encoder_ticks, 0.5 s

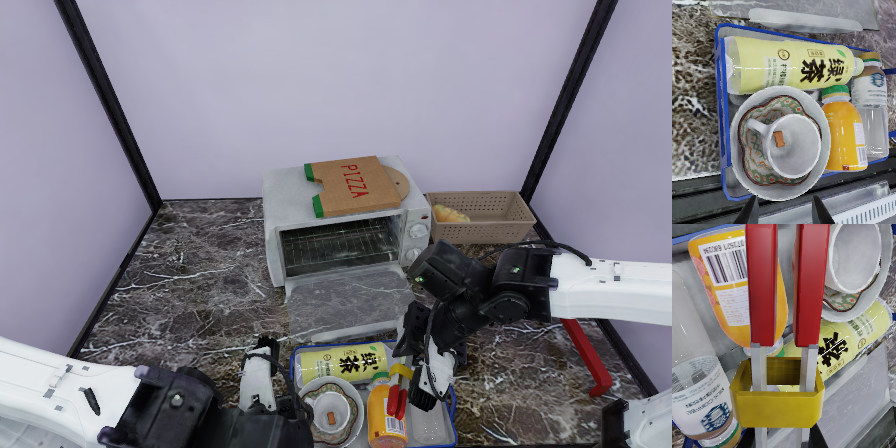R joints 62 82 60 -42 -11 -101, 143 -90 126, 5 47 -88, 29 83 47, 25. L joints -99 80 57 -44 -34 -97, 47 81 134, 49 -40 -77, -2 -89 45, 31. Camera -159 22 684, 75 0 -66, -2 -100 -2
2750,2985,2729,1574,1924,903,25,922,2964,2695,1548,1663,939,31

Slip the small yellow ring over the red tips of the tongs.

2771,3139,2914,1330,1941,737,0,830,3249,2935,1133,1571,726,30
